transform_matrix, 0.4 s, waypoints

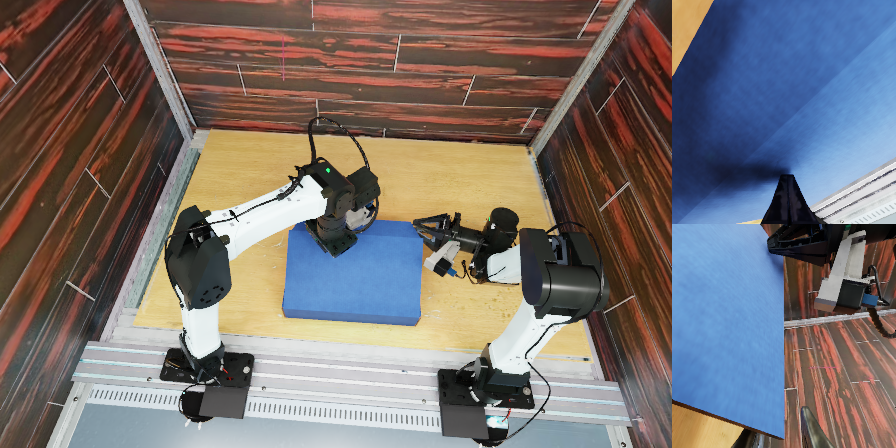R 324 -150 154, 25 97 -4, 14 0 99, 25. L 253 50 155, 9 2 -100, -73 -67 -8, 0. Camera -159 16 883, 55 3 -84, 7 -100 1
right matrix: -0.958 0.138 0.252 0.324 0.255 0.005 0.967 -0.150 0.133 0.990 -0.040 0.154; gripper: 0.025
left matrix: 0.673 -0.734 0.088 0.253 -0.738 -0.674 0.019 0.050 0.045 -0.078 -0.996 0.155; gripper: 0.000

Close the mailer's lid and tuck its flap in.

right matrix: -0.957 0.143 0.251 0.322 0.253 0.000 0.967 -0.148 0.138 0.990 -0.036 0.154
left matrix: 0.667 -0.739 0.095 0.252 -0.744 -0.668 0.015 0.050 0.052 -0.081 -0.995 0.154
